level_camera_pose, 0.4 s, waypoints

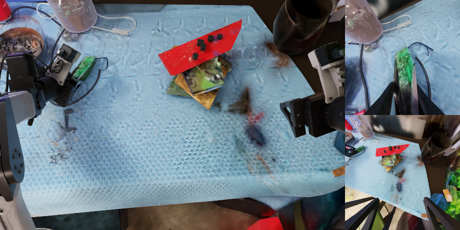R 267 592 322, -25 72 65, 94 1 35, 91. L -248 829 506, 36 65 67, 84 10 -54, 40. Camera 847, 2 90 44, 100 -2 0
R567648330475572565594501535091 L438707376536565567584510446040

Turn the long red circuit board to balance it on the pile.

R567648331475572564594501535092 L438704376536565567584510446000
